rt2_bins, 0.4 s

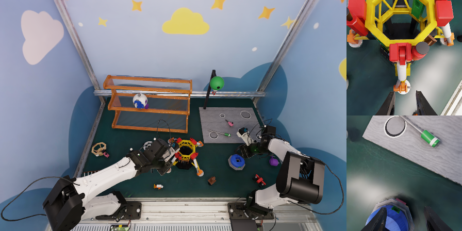R 291 -319 67, 37 37 -86, 47 -87 -17, 52. L 192 79 120, 34 -46 -82, -78 -62 3, 31. Camera -138 74 882, 64 -2 -77, 0 -100 2

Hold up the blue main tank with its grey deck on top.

0 95 139 141 97 148 74 2 128 128 128 128 128 128 168
